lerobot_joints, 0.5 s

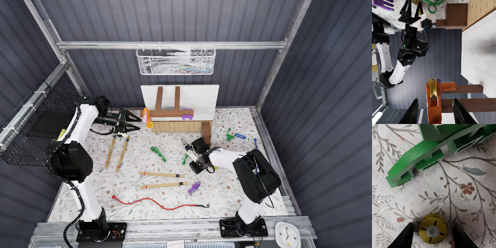R joints 30 98 50 -22 -3 -8, 296 -120 14, 26 22 -94, 63 -78 0, 48. L joints 1 116 114 -92 73 -84, 375 151 288, 0 -95 -31, 100 -1 3, 40. Camera -131 -53 891, 64 -2 -77, -2 -100 0
{"right_j1.pos": 30.4, "right_j2.pos": 98.5, "right_j3.pos": 50.0, "right_j4.pos": -21.8, "right_j5.pos": -3.1, "right_j6.pos": -8.1, "right_grip.pos": 53, "left_j1.pos": 1.4, "left_j2.pos": 115.5, "left_j3.pos": 113.9, "left_j4.pos": -92.3, "left_j5.pos": 72.6, "left_j6.pos": -83.9, "left_grip.pos": 44}

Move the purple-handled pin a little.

{"right_j1.pos": 29.6, "right_j2.pos": 89.1, "right_j3.pos": 52.3, "right_j4.pos": -34.0, "right_j5.pos": -3.2, "right_j6.pos": -8.1, "right_grip.pos": 51, "left_j1.pos": 1.4, "left_j2.pos": 115.5, "left_j3.pos": 113.9, "left_j4.pos": -92.3, "left_j5.pos": 72.6, "left_j6.pos": -83.9, "left_grip.pos": 45}
